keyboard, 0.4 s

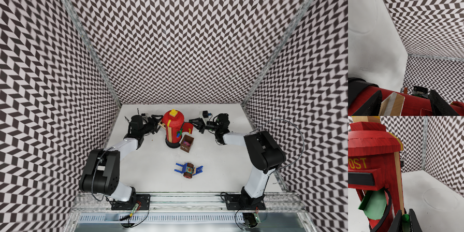R 101 609 445, -97 0 25, 25 0 97, 11. L -90 626 468, 69 25 68, 18 -97 18, 65. Camera 797, -1 78 63, 100 1 0

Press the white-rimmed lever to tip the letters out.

R> x5 L> d5 f20 s2
